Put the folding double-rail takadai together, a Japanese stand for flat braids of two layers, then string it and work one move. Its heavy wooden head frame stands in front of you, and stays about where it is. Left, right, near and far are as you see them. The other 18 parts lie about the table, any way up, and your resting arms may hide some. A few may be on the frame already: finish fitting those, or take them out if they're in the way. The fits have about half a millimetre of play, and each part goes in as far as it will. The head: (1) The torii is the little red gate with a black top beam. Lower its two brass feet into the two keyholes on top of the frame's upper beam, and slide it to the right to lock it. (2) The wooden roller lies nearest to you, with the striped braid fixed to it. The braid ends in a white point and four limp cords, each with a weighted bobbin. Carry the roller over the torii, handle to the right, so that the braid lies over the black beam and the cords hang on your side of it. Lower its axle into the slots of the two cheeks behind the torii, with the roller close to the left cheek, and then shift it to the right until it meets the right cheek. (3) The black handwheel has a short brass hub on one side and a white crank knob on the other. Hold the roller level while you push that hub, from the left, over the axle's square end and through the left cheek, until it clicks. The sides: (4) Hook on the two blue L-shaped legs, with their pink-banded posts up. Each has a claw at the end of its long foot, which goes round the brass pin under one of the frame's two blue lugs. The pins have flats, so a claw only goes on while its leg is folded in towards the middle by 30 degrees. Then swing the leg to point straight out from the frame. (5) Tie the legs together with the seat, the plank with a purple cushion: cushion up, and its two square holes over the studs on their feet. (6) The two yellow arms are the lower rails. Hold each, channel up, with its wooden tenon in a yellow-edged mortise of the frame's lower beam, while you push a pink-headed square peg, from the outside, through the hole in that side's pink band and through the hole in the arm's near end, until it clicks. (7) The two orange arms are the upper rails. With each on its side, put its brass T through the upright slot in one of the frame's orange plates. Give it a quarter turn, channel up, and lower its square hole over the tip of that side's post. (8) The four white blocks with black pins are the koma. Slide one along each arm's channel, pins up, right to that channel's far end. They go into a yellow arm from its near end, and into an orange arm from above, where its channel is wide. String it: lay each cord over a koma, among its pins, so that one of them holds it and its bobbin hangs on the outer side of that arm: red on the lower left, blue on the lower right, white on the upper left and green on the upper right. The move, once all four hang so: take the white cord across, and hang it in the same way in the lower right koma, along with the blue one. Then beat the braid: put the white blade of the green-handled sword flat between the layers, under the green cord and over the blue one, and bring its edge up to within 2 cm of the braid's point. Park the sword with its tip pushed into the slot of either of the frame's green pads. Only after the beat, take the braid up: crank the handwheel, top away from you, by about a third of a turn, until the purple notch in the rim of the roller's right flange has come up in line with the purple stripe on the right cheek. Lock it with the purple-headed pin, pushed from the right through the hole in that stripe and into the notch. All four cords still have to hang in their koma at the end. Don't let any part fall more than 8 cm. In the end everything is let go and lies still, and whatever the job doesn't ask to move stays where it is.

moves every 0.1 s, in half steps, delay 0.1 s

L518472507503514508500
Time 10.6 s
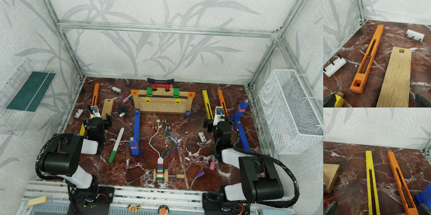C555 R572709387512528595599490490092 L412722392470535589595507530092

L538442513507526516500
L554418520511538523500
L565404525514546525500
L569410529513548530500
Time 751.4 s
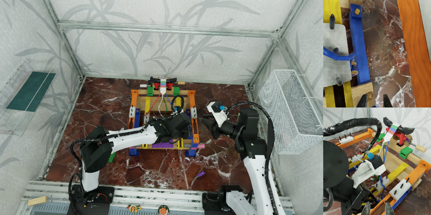C555 R542668356432537563568500573016 L533709365551571548585449485017

L484472487
L470452473
L455434461
L443426455
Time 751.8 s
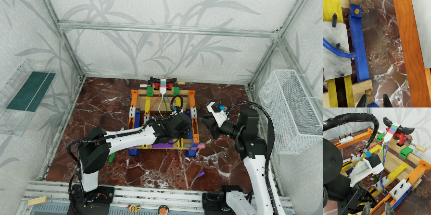C555 R542668356432537563568500573016 L531704362553570548584447484017

L426440469510502507500
L411462482517506514500
L402480493524510518500
L402480499528514520500
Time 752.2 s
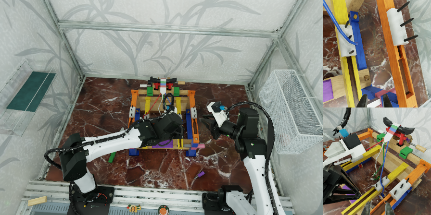C555 R542668356432537563568500573016 L521694356556566550582447478017

L402470510533516518500
L405462513535516515500
L411460510537520514500
L415462506538522513500
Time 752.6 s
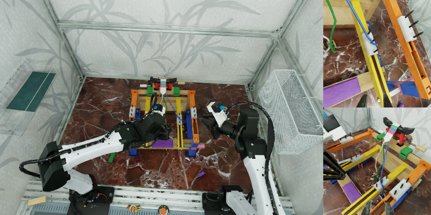C555 R542668356432537563568500573016 L506689356556562555583456466017

L421464506538522513500
L421462506538524513500
L424460506538524513500
L425462505537524514500
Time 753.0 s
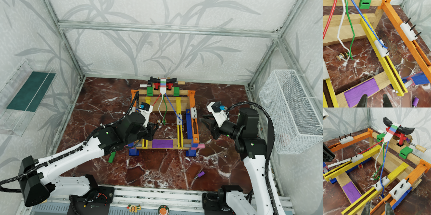C555 R542668356432537563568500573016 L492682357559554560581465452017

L426464500537526514500
L426468497535528515500
L429476495531528517500
L435482492528528517500
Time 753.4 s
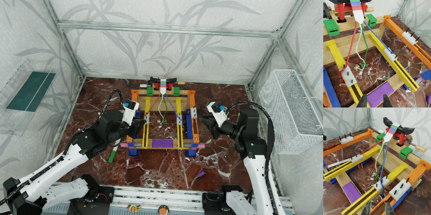C555 R542668356432537563568500573016 L478674358562544565578477441017

L446488489524528518500
L458496486520526517500
L472500486514524514500
L479504487511522511500
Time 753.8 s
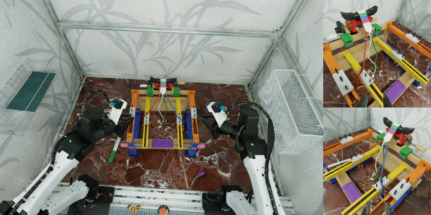C555 R542668356432537563568500573016 L468670358565539565574489433017

L483506489509518511500
L484504490507516510500
L487504490506514508500
L490504493506512506500
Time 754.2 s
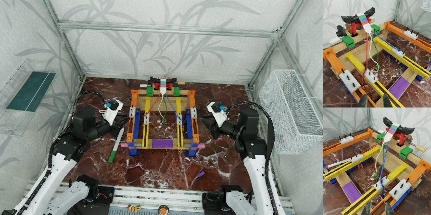C555 R542668356432537563568500573016 L465669358567538563570494429017

L490500493506510506500
L490498493506510506500
L490500496504508504500
L493500496504508504500
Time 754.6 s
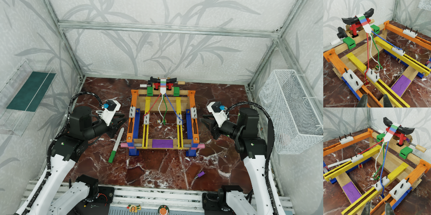C555 R542668356432537563568500573016 L463669357568537563568497427017

L496498496503508503500
L499500496503506503500
hold
hold
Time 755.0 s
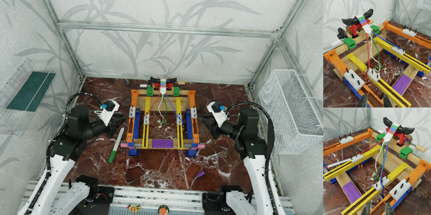C555 R542668356432537563568500573016 L462668357570536562567498426017

hold
hold
hold
hold
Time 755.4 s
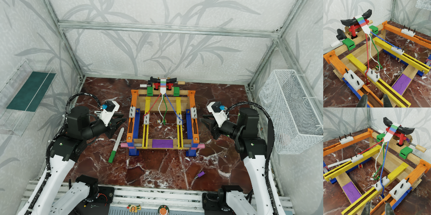C555 R542668356432537563568500573016 L462668357570536561566499425017

hold
hold
hold
hold
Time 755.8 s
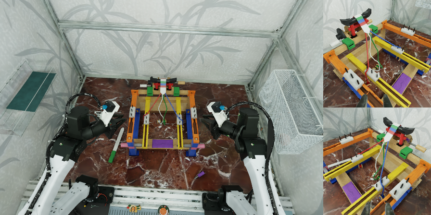C555 R542668356432537563568500573016 L462669356570537561566499425017

L527506498497488503500
L555514498494476506500
L564516501492468506500
L548522528494450506500
L537528554496436507500
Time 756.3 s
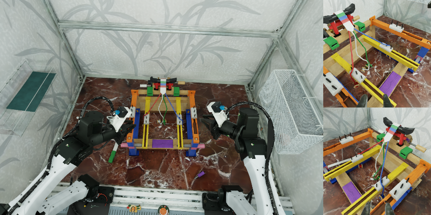C555 R542668356432537563568500573016 L475673351568544559566499425017

L533522555500436506500
L537518554506438503500
L534512556508438500500
L537504554511440497500
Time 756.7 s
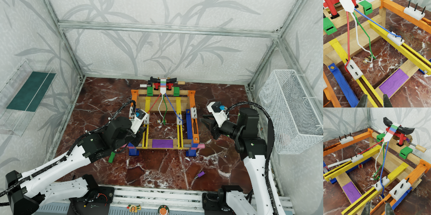C555 R542668356432537563568500573016 L484684355548555568580505440017

L543514548510444496500
L543524542507446493500
L544530538507446493500
L528514531507456490500
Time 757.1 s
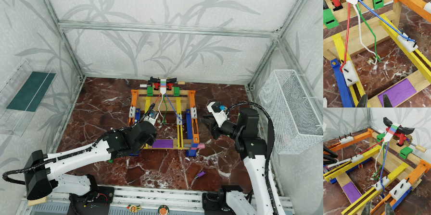C555 R542668356432537563568500573016 L493693360531558576590509457017

L526520525506458489500
L524530521503460486500
L534548517499458487500
L526544511499466490500
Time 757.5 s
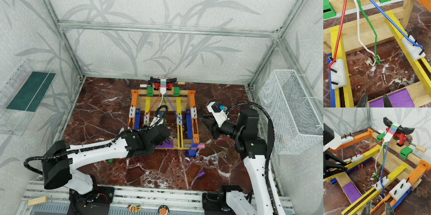C555 R542668356432537563568500573016 L499700362521559578595505470017

L513548518496466490500
L502552524494466489500
L499558527493466490500
L486566540493466496500
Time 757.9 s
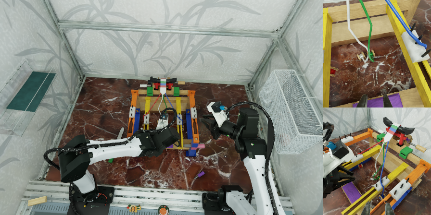C555 R542668356432537563568500573016 L504709364514563577598500482017

L478560548493468496500
L482538541497476497500
L487530538499482496500
L493526535501488496500
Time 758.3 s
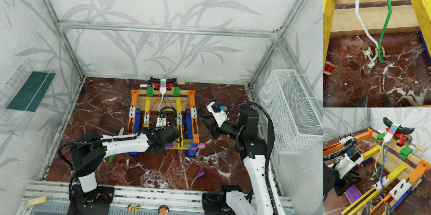C555 R542668356432537563568500573016 L500718370506566575600499493017

L497526537503490497500
L493522530503490500500
L497520523503494500500
L502516521
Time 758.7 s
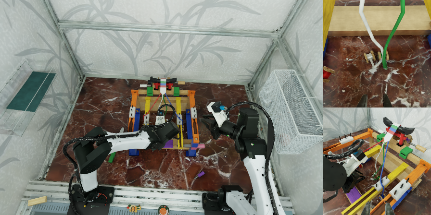C555 R542668356432537563568500573016 L500721375504567574600497497017

L500514523
L499518521
L499514516503498506500
L499514516503498506500
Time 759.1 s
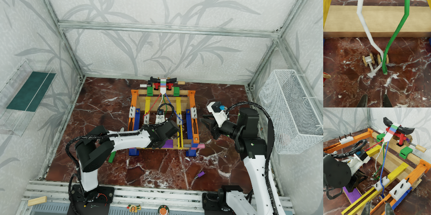C555 R542668356432537563568500573016 L500723377505567574600496497017

L497514517504498504500
L496510516503496503500
L496510513503496503500
L496510510503496506500
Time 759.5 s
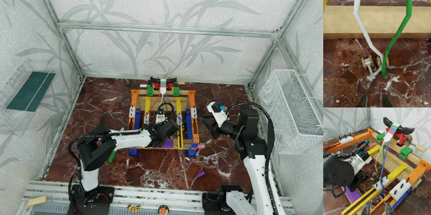C555 R542668356432537563568500573016 L500724379505567574600496497017

L497508508503498506500
L496506507503498506500
L494504506504496504500
L494504506503496503500
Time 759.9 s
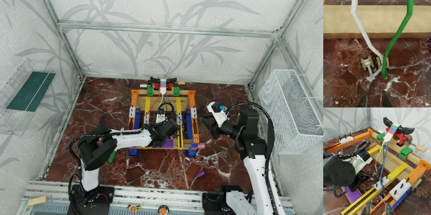C555 R542668356432537563568500573016 L500725379505567574600496497017

L494504506503496503500
L494504506504496504500
L494504506504496504500
L494506503503496506500
L493506504503496506500
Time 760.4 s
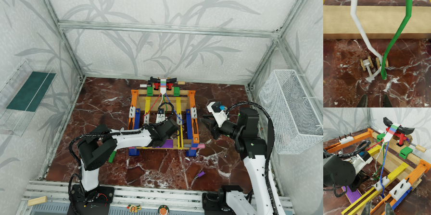C555 R542668356432537563568500573016 L501724379506567574600495497017

L493506504503496506500
L493506504503496506500
L493506504503496506500
L493506504503496506500
L493504504503496506500
L494500503504496504500
L494496503
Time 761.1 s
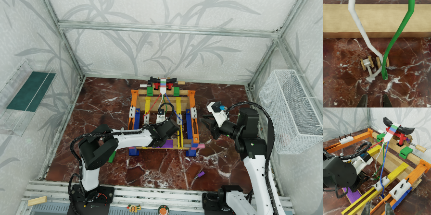C555 R542668356432537563568500573016 L501726379504567574600497497017

L494496503
L496496501
L496496501
L496498501
L496498501
L496498501
L496496501
L496498501
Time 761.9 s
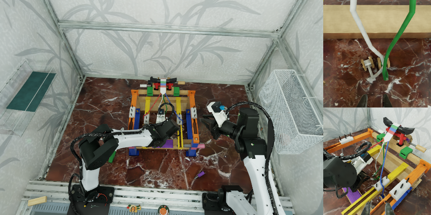C555 R542668356432537563568500573016 L500725380504566575600497498017

hold
hold
hold
L499508510
L500516520
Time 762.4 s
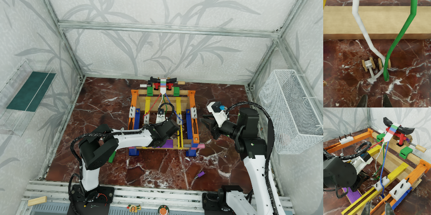C555 R542668356432537563568500573016 L500725380503566575600497498017

L500524528
L500522531
L502512524
L509506520
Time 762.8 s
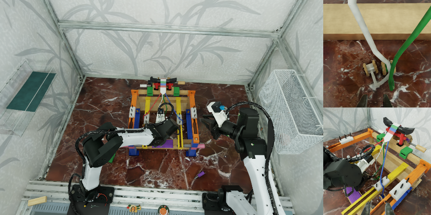C555 R542668356432537563568500573016 L499730384501566575600499500017

L510506518
L510508518
L506512517
L507512516
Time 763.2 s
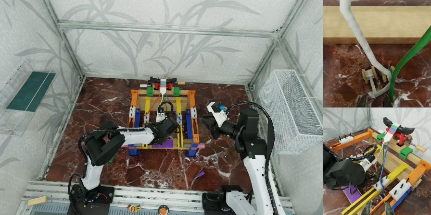C555 R542668356432537563568500573016 L499731386500565576600499500017

L507512516
L510510513499504496500
L509506508499504496500
L508504503499504496500
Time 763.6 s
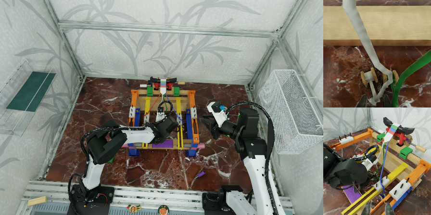C555 R542668356432537563568500573016 L499732388500565576600499500017

L510500501499504496495
L508502500499504496495
L507502501497504497495
L506502500497504497495
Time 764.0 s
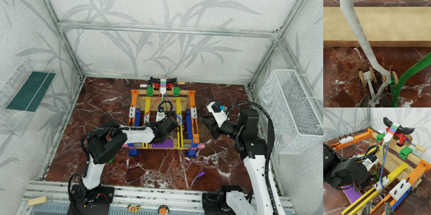C555 R542668356432537563568500573016 L499732388501564577600499500012

L506504500497504497495
L506504500497504497495
L506504500497504497495
L504504499
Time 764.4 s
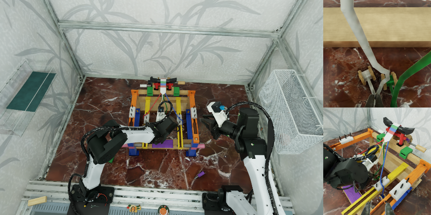C555 R542668356432537563568500573016 L500732388501564577600499500000

L504504499
L504504499
L504504499496502496507
L504504499
L504504499
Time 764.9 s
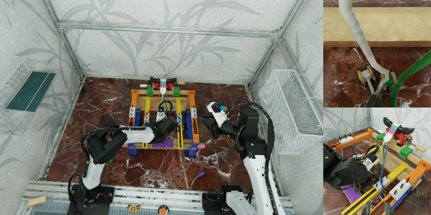C555 R542668356432537563568500573016 L500732388502564577600498499000

L504502499
hold
hold
hold
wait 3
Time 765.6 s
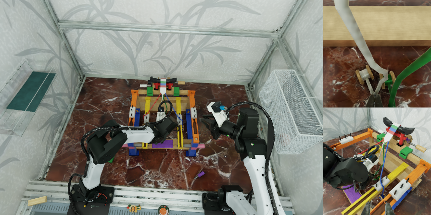C555 R542668356432537563568500573016 L500732388503565576600498498000

hold
hold
hold
L497494492500500500519
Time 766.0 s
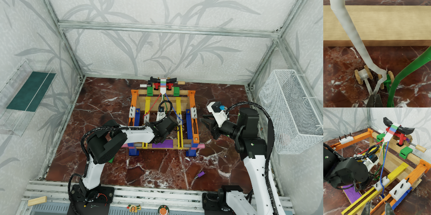C555 R542668356432537563568500573016 L501733388503565576600497498000

L496488484500500500519
L496482476501500501512
L496476470
L494474475
